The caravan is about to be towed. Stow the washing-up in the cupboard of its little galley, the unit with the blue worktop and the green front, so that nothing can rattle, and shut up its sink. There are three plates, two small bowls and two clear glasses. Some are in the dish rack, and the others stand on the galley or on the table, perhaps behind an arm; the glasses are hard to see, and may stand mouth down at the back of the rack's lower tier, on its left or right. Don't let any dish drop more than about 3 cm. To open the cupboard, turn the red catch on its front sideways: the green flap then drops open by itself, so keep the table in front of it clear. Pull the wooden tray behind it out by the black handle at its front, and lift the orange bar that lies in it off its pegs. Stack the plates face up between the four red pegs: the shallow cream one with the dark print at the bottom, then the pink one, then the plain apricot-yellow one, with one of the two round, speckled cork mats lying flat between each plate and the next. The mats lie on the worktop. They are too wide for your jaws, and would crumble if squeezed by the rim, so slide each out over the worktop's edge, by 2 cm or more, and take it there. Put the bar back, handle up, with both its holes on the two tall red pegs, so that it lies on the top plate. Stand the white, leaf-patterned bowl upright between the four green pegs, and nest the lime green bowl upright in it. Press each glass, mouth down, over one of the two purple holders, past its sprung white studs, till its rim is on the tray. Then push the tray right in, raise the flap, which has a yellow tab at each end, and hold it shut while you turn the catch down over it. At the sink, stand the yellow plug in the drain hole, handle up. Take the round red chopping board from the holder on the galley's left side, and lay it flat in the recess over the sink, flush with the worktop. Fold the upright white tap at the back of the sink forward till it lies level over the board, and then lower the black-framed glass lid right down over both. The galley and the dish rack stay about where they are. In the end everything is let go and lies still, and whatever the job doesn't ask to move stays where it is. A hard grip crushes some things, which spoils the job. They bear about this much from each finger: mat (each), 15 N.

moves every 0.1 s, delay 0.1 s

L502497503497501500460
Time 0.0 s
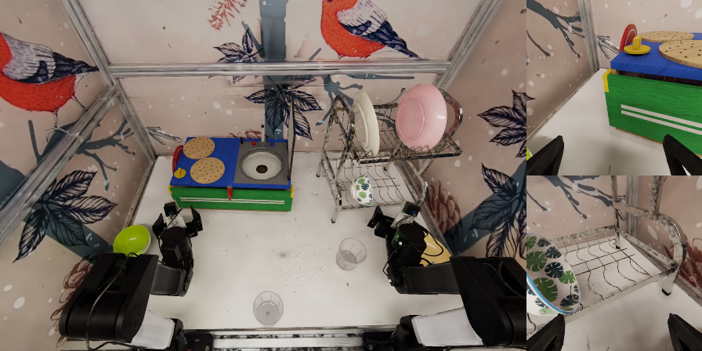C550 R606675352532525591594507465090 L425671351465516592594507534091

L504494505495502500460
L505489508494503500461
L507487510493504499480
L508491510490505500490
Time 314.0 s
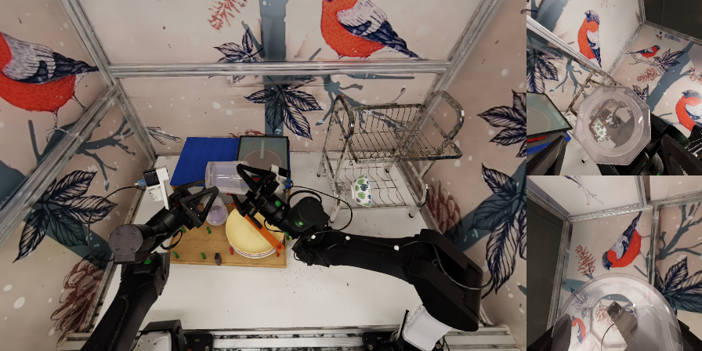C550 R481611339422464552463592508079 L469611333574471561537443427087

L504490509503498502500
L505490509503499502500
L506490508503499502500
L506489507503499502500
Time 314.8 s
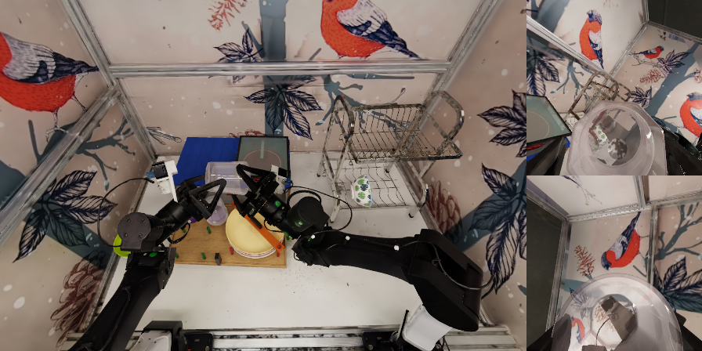C550 R481611339422465552463593507079 L472610337573471562539443428087

L500490501504500501500
L501490500504500501500
L501489500504500502500
L501489498504500501500
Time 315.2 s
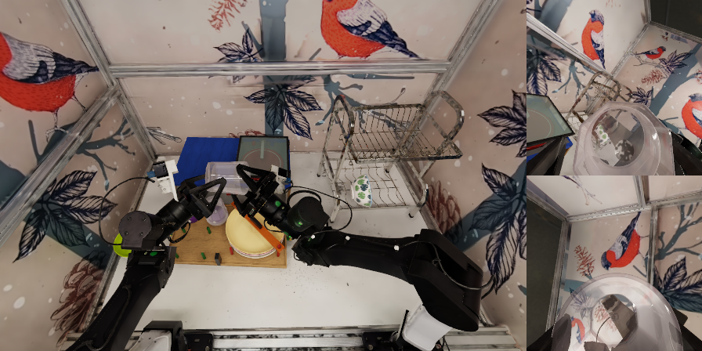C550 R481611339422465552463593507079 L472610338573472563539442428087

L501493498503500501500
hold
hold
hold
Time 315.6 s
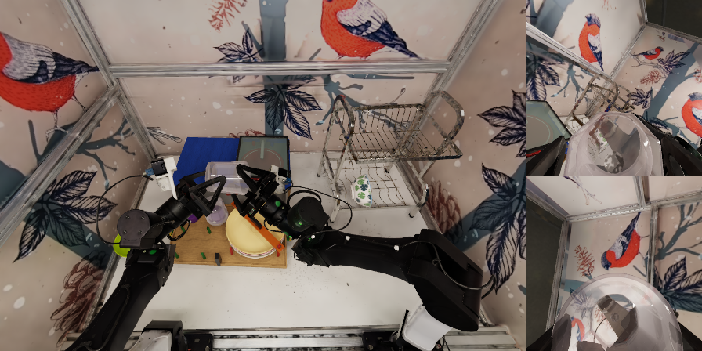C550 R481611339422465552463593507079 L472607338573470562540445427087

L500500499500501500491
L500500499500501500491
L500500499500500500482
L500500499500500500482
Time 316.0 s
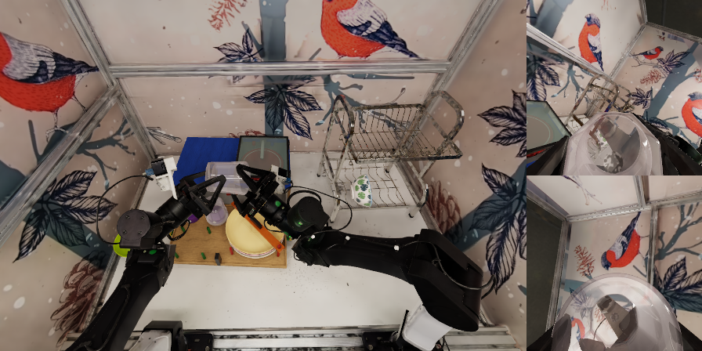C550 R481611339422465552463593507079 L472607338573470562540445426076

L500500499500501500482
L500501500500501500482
L500500500500501500491
L500500499500501500491
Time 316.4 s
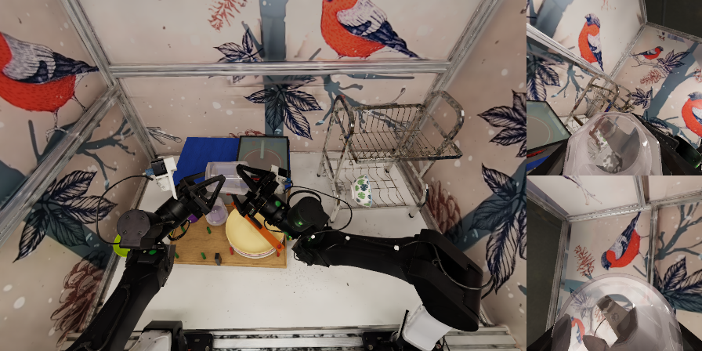C550 R481611339422465552463593507079 L472607338573470562540445426069

L501500499500501500491
hold
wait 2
R500500500500500500514
R500500500500500500512
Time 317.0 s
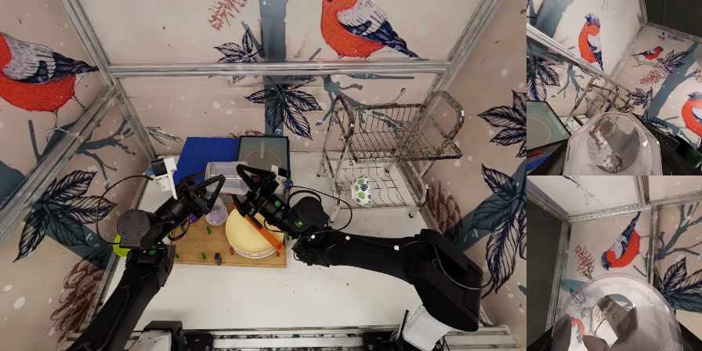C550 R481611339422465552463593507080 L473607338573470562540445426069

R500500500500500500509
R499504501
R498504500 L498499501
R498504500 L498499501
R510510493
R522515485
